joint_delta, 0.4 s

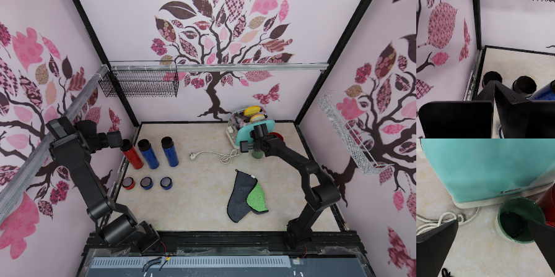R joints 17 102 73 -24 9 10, 448 -200 126, 61 3 -79, 6 -100 1, 86. L joints 39 81 97 -58 24 19, 329 482 352, 78 11 -62, 15 -99 1, 0. Camera -113 51 881, 63 0 -77, -1 -100 -1

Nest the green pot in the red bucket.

R478501519457500507499
